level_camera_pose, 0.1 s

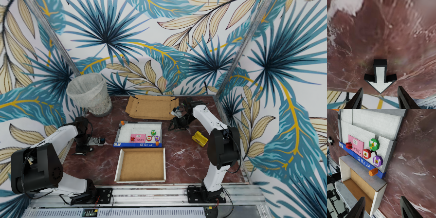R 67 671 370, -61 79 -10, 76 61 21, 52. L -480 752 276, -27 96 -7, 26 0 -97, 50. Camera 798, 1 78 62, 100 -1 0
R517668342439579490576561521052 L380688319473596493526500403050

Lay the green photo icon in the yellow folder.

L380692320475597493527500404050
